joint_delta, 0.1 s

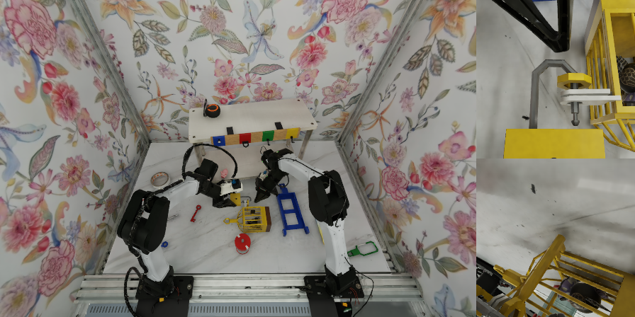R joints 25 127 102 -73 -38 27, 317 -42 73, -36 52 -78, -19 -86 -48, 0. L joints -22 103 65 -31 41 57, 315 60 87, 2 -71 -71, -100 -3 1, 54. Camera -110 31 878, 64 1 -77, 0 -100 -1

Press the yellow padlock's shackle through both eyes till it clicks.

R505508515493499500500 L500500500500500500459
